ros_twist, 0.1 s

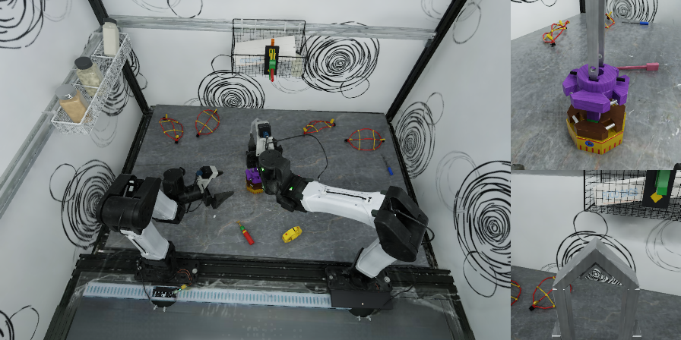R 337 32 303, 96 28 -7, 28 -96 0, 35. L 282 143 109, 49 -85 -19, -87 -50 0, 89. Camera -197 24 930, 55 1 -84, 4 -100 1

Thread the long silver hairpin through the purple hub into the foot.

right_twist: {linear: {x: 0.005, y: 0.001, z: -0.019}, angular: {x: 0.00, y: 0.00, z: 0.00}}
right_gripper: {position: 0.001}
left_twist: {linear: {x: 0.000, y: 0.000, z: 0.000}, angular: {x: 0.00, y: 0.00, z: 0.00}}
left_gripper: {position: 0.090}
